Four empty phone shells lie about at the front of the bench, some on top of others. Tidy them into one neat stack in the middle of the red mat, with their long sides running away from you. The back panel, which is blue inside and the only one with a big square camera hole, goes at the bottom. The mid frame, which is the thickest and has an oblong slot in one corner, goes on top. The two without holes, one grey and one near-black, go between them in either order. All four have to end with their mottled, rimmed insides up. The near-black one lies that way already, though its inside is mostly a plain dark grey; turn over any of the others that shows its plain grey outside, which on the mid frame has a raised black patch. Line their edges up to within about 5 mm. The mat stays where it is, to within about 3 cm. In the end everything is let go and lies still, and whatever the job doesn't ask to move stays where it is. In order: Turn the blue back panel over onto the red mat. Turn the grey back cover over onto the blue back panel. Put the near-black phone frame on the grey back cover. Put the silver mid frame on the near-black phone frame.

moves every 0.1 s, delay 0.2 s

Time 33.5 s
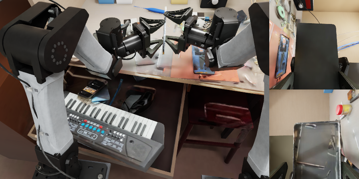C554 R519597387418502557500600496091 L520601381585504553502400503075

R503505510500503500500
R502505510500503500500
R502506509
R501507506
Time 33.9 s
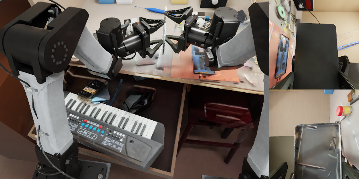C554 R520597388419502558500600497091 L520601381585504553502400503075

R501504503
hold
hold
hold
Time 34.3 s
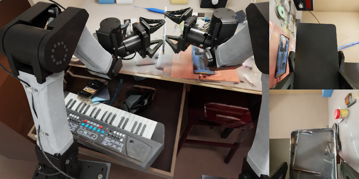C554 R520599389420503560500600496091 L520601381585504553502400503075

hold
hold
hold
R500500500500500500475
R500500499500500500475
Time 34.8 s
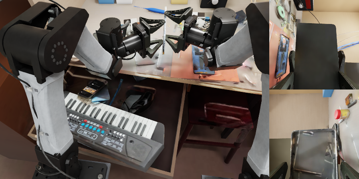C554 R520599390420503560500600496091 L520601381585504553502400503075

R500500499500500500488
R500500499500500500492
R500500499500500500492
R500500499500500500492
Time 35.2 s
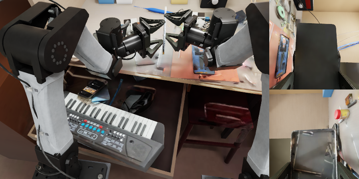C554 R520599390420503560500600496076 L520601381585504553502400503075

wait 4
L500499500500500500518
L500500500500500500518
L500499500500500500512
hold
hold
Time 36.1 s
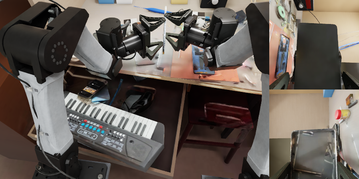C554 R520598390420502560500600497076 L520601381585504553502400503091

hold
L492499501
L484499502
L477500503501501501500
L470498506501500502500
R502503499499500498490 L469499508502499508500
R503504499499500495490 L471500508503499513500
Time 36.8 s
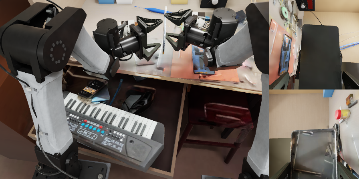C554 R520598390420502560500600497076 L516603381585506553503400505091

R508505498500500488490 L471491510508499518500
R514502497502500482490 L472483514513500520500
R518493498508499477490 L472477520518500521500
R521485501513499474490 L473475524520500522500
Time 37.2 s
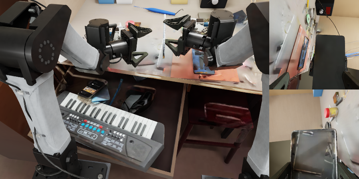C554 R520606388420515558507599484076 L506613382581527551520404519091

R523482506515499472490 L471478525519499523500
R523481509516498471490 L469480528518498524500
R524481510516498471490 L468481530518498525500
R525483511515498471490 L467481531518497526500
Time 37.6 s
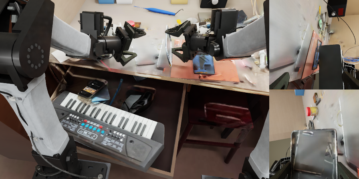C554 R524612384425538554530593477076 L498617384574545549542411517091

R526485511514498471490 L466482531517497527500
R526486512513498471490 L464485531515496527500
R527486512512498471490 L463486532514496527500
R527486512511498471490 L462490531513496527500
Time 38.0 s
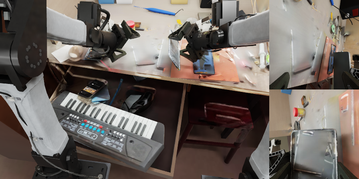C554 R529616383435556552555581480076 L489619388561561551564424513091

R527487512510498471490 L461495531511495528500
R528488512509499471490 L461500529509495528500
R528489511508499471490 L460504529507494528500
R525489510507498471490 L459504528507494528500
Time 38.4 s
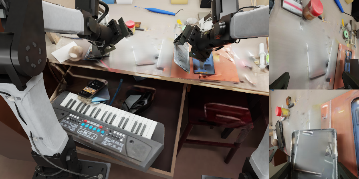C554 R536620382452572550575563481076 L480619393544571555582443509091

R524490510507498471490 L458503528507494529500
R524490510506498471490 L457502527506494529500
R525492509505498471490 L456503527506494529500
R524492509504499473490 L457502527505494527500
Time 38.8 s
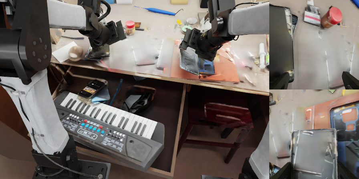C554 R543624381472583549590541483076 L471624397523579557594466509091

R519491510504499479490 L464500522505495521500
R519494510504499481490 L468497520504495517500
R519497510503499483490 L471495519505495514500
R518500509502500484490 L473493519505495512500
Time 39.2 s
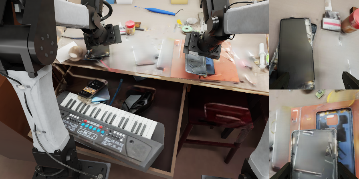C554 R548625381491587549597518485076 L462628401504581558599488510091

R513500509502500488490 L478493516504496509500
R511502509501499491490 L483490515505496506500
R509501509501499494490 L486488514505496504500
R509502510502499495490 L488488513505496503500
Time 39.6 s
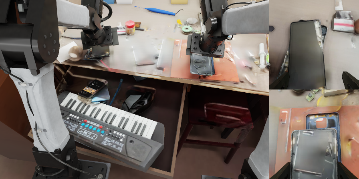C554 R553626382503587550599505485076 L457630403495581558599498510091

R510501511502499496490 L489488513505496502500
R512502510502500496490 L490488513505496502500
R512503509501500497490 L491490511504497501500
R509501508 L494494506502498501500
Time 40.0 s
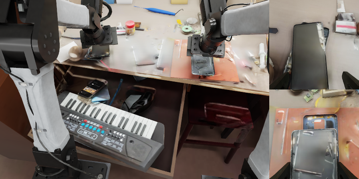C554 R554628382505586550599502486076 L456629404493580559599500511091

R508499507 L497498503
R508498507 L500500501
R507498507
R507498507
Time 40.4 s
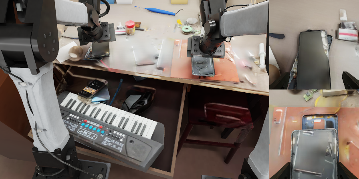C554 R554629383506587550599501487076 L454626406491578561599501514091

R506497507
R504496506
R502496505
R500498502
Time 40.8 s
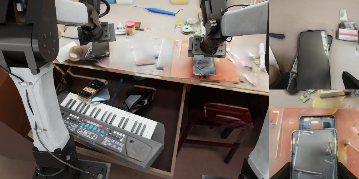C554 R555629384507586550599500487076 L454626406491578561599501514091

hold
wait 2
R502502505 L500505499
R504504511 L498509499
R505506514 L497514499
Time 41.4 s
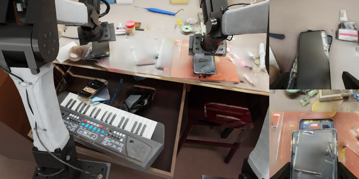C554 R556628385507586551599500487076 L454626406491578561599501514091

R505506513 L497517497
R504505511 L496520494
R502503509500500500490 L496520492
R501504505 L496522490497501500500
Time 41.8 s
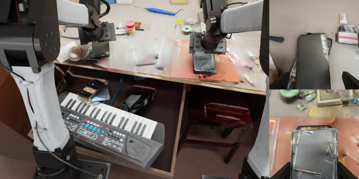C554 R558630389508586551599499486076 L454627409491577563599501514091

R499505502 L497523489497501500500
R499505500 L498522489496501500500
R500506500 L498519489496501500500
R500507499 L498516490496501500500
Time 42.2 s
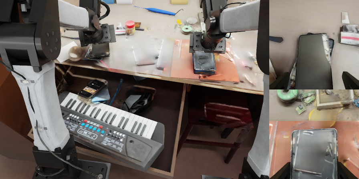C554 R558631391508585551599499486076 L453630409490576564599501514091

R500507498 L498514490496501500500
R500506496 L499513490496501500500
R500505496 L498513490497501500500
R500504496 L498513490497501500500
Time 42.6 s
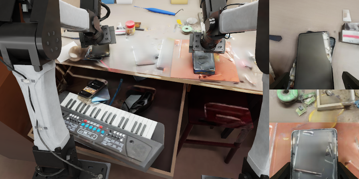C554 R558632392508585552599499486076 L453631409490576564599501514091

R499505496 L499510492
R500505496 L500505496
R500505496 L501502499
R500505496
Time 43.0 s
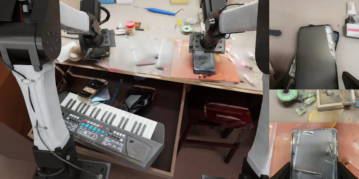C554 R558632392508585552599499486076 L452634406490578562599502514091

R500504496
R499504496
R499504496
R499503497
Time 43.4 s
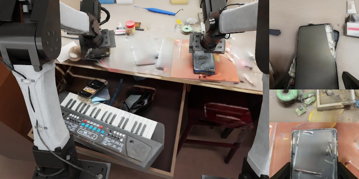C554 R558632392508585552599499486076 L452634406490578562599502514091

R499502499
hold
hold
hold
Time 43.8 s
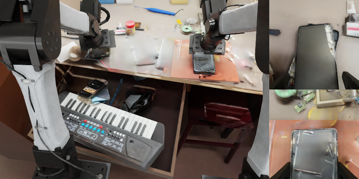C554 R558633391508586551599499486076 L452634406490578562599501513091

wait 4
R499499500501499500517
R499499500501499500517 L500501500
R499499499500499500512 L500501500500500500473
R500499499 L500501499499500500473
L500500499499500500487
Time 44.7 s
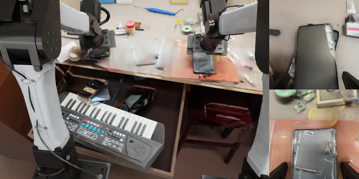C554 R558634391508585551599499486091 L452634406490578562599501513085

L500500499500500500492
L500500499500500500492
L500500499500500500492
hold
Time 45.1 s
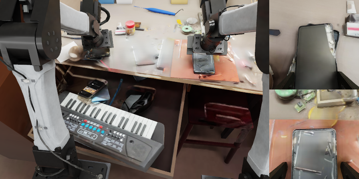C554 R558634391508586551599498486091 L452634406490578562599501513073

hold
R500490502502501500500
R500481503504501500500
R500472504506500501500 L500492501502500499490
R500464506508500501500 L500483502503500499490
R505459501509500501500 L500474503505500499490
R510461495508500501500 L500464504508500499490
R519470484505500500500 L507461501508500499490
R524477477503500500500 L513458500509501499490
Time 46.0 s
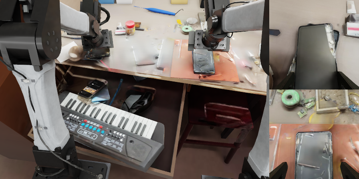C554 R559627391508583555599500486091 L452634406491578562599501513073

R524482476 L517461499509501499490
R524484476501499500500 L527468492507502499490
R524484475 L538474487506503499490
R526484473500498500500 L544475484505503499490
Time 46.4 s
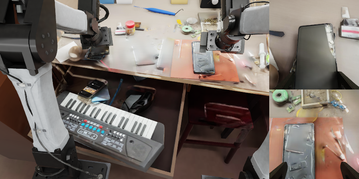C554 R568623383509583555599500484091 L454629405492576564599500513073

R526485472 L543475485506502500490
R525486473500497500500 L541474486506501500490
R524487472500496501500 L540476485506500500490
R514488482501496500500 L528476491506499500490
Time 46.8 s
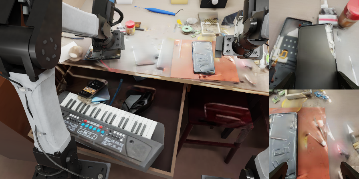C554 R578622373509585552599499483091 L467629398496577564600500506073

R514488483502496500500 L528477493505499500490
R516489480501497500500 L532477494505499500490
R520489474500497500500 L541476494505500499490
R515488483 L534474500507500498490
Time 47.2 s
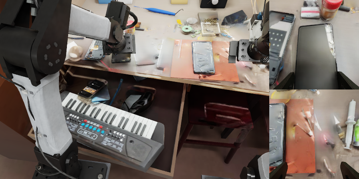C554 R585621365508586550599500484091 L477630393497578563600501503073

R510489489502497500500 L535472504507499498490
R508490490502497500500 L539472506507499498490
R508491487501497500500 L547474505507500499490
R507491491502497500500 L538481504506500499490
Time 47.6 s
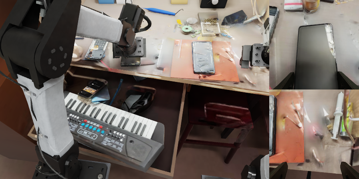C554 R592619358508587549599500484091 L487629389499579562600502500073

R502491497503497500500 L536486502505499499490
R498492501503498500500 L538486502504499500490
R497492501 L547484502505500499490
R498492502 L539483503506500498490
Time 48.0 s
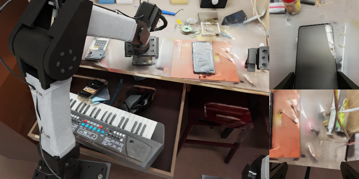C554 R594619355507587548599500485091 L499628388500578562600502497073

R498492502 L538484502505499498490
R498493502 L539484501504499499490
R499496501 L547484501505500499490
R500498501 L539484501505500498490
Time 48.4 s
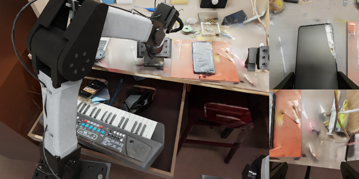C554 R594618355507586550599500486091 L510628386502579561600502494073

L539484501505499498490
L541484500505499499490
L548484499505500499490
L540485499505500498490
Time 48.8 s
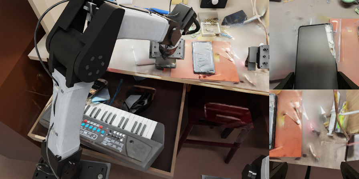C554 R594617355507586550599500486091 L521629384503580561600503491073

L538486499505500498490
L535486500505499498490
L535487500505499498490
L534487498505499498490
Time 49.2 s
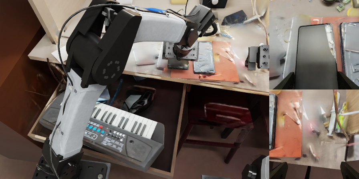C554 R594617355507586551599500486091 L532629382504580560599504488073

L529486499505499498490
L524487500506498498490
L520488501506498498490
L518489500505498498490
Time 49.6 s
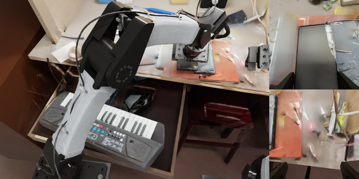C554 R594617355507586551599500486091 L540630381505580560599504487073

L518489500505499498490
L518488500505499498490
L518488500505499498490
L518488500505499499490
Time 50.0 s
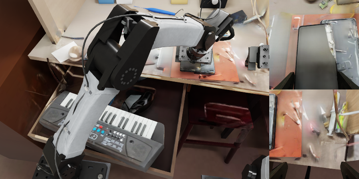C554 R594617355507586551599500486091 L543631380505580560599503487073

L515487500505499499490
L512486501505499498490
L510485502505498498490
L510485503505498498490
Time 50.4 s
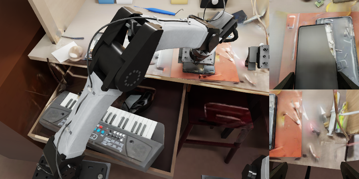C554 R594617355507586551599500486091 L545632379505580560599504487073

L510485503505498498490
L510485503505499498490
L508488502504499499490
L505493501
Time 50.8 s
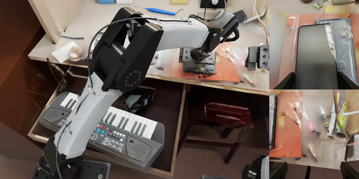C554 R594617355507586551599500486091 L546631380505579561599503488073

L502496501
hold
L499502500
L500502499
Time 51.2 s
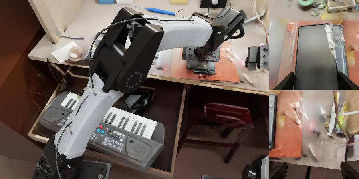C554 R594617355507586551599500486091 L548628380505577564599503488073

hold
hold
hold
L506501501
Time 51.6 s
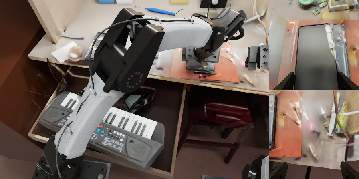C554 R594617355507586551599500486091 L548629380505577563599503489073

L513502503
L517503503500500498490
L517505502
L514504502
L511503502
